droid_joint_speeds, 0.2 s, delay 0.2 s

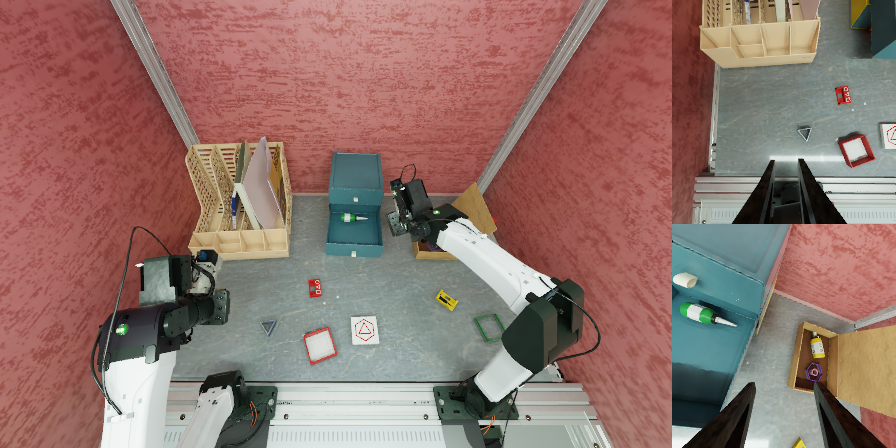R joints 27 101 91 -41 23 -1, 448 -154 218, 70 -10 -70, 20 -92 33, 59. L joints 10 47 66 -78 5 8, 177 321 235, 50 0 -86, 0 -100 0, 26. Camera -47 59 799, 63 -1 -78, 0 -100 1

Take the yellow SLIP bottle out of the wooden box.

[-0.25, 0.13, 0.07, -0.07, -0.24, -0.16, 0.36, 0.00, 0.00, 0.00, 0.00, 0.00, 0.00, 0.72]
